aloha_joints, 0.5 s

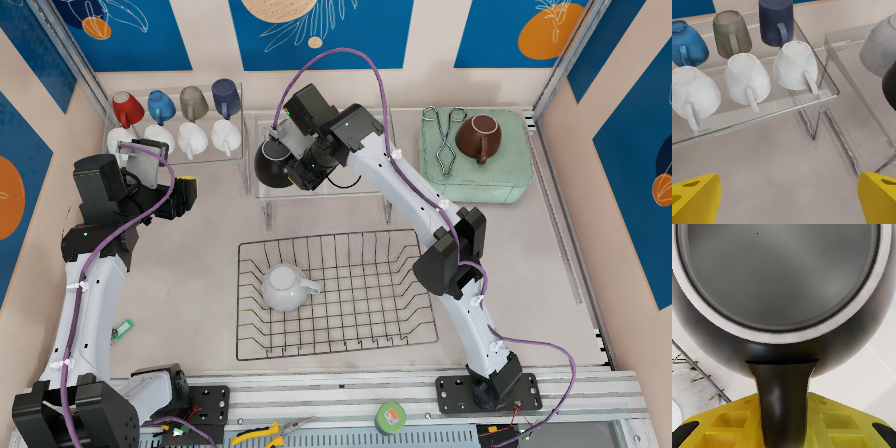R joints 40 130 141 -74 -4 -8, 397 45 212, 30 35 -89, 76 -65 0, 15. L joints 8 65 57 -24 20 11, 362 291 261, 83 -23 -51, -27 -96 1, 70. Camera -144 2 964, 49 -2 -87, -4 -100 0
[0.138, 1.141, 1.000, -0.416, 0.348, 0.192, 0.75, 0.705, 2.264, 2.462, -1.287, -0.064, -0.144, 0.16]

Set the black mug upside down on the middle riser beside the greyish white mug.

[0.138, 1.141, 1.000, -0.416, 0.348, 0.192, 0.75, 0.703, 2.228, 2.291, -1.184, -0.065, -0.153, 0.00]
